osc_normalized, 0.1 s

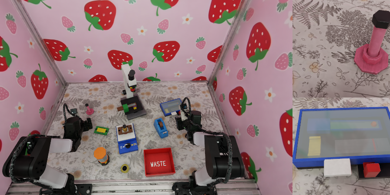R 377 -278 68, 81 20 -55, 25 -97 2, 47. L 371 334 64, 85 24 -47, 25 -97 -4, 95. Camera -141 -67 884, 64 -1 -77, -2 -100 -1

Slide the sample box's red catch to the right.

[0.000, 0.000, 0.000, 0.000, 0.008, 0.005, 0.01, 0.000, 0.000, 0.000, 0.000, 0.000, 0.000, -1.00]
